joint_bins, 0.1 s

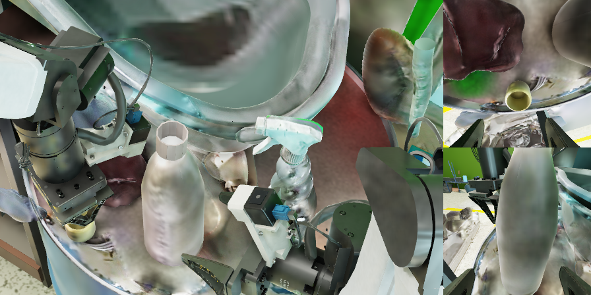R joints 15 117 13 86 -56 -18, 254 -19 104, 31 94 -18, 95 -30 5, 91. L joints -13 94 52 -44 3 29, 270 157 77, 6 -7 -100, -68 -74 1, 66. Camera -116 -36 784, 58 3 -81, 18 -98 10

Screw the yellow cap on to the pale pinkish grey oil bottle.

135 131 132 130 135 131 255 128 133 124 137 128 128 187
